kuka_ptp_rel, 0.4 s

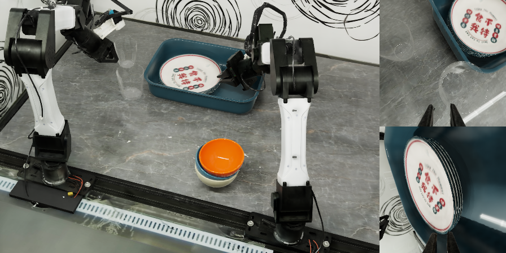R joints 21 124 87 -18 -39 50, 441 -19 84, 18 74 -64, -19 -61 -77, 11. L joints 12 89 60 -35 28 31, 367 300 135, 48 -36 -80, -47 -87 11, 20. Camera -765 -302 1089, 68 22 -70, 31 -95 0

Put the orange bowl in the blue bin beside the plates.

R: PTP_REL {A1 1.34, A2 -9.71, A3 -6.56, A4 -6.58, A5 5.19, A6 0.70}
R: GRIP(9.8)
L: GRIP(20.6)
